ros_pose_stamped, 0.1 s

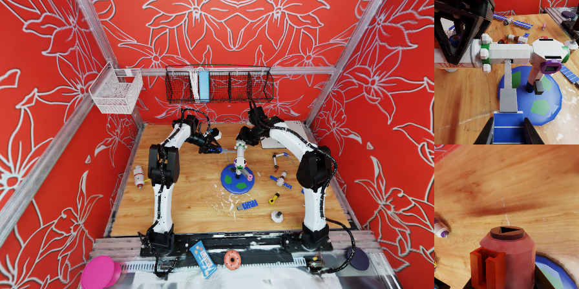R 465 -57 156, 36 41 -84, -13 -87 -48, 48. L 403 70 162, -13 -86 -49, -99 15 0, 31. Camera -148 96 863, 64 -2 -77, -3 -100 1
right_pose: {position: {x: 0.4655, y: -0.0570, z: 0.1564}, orientation: {x: -0.952, y: 0.107, z: -0.162, w: 0.236}}
right_gripper: {position: 0.0480}
left_pose: {position: {x: 0.4030, y: 0.0703, z: 0.1625}, orientation: {x: 0.563, y: -0.655, z: 0.327, w: 0.383}}
left_gripper: {position: 0.0311}

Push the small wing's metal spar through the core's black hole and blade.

right_pose: {position: {x: 0.4609, y: -0.0502, z: 0.1602}, orientation: {x: -0.949, y: 0.108, z: -0.151, w: 0.256}}
right_gripper: {position: 0.0043}
left_pose: {position: {x: 0.4008, y: 0.0688, z: 0.1614}, orientation: {x: 0.561, y: -0.660, z: 0.329, w: 0.377}}
left_gripper: {position: 0.0000}
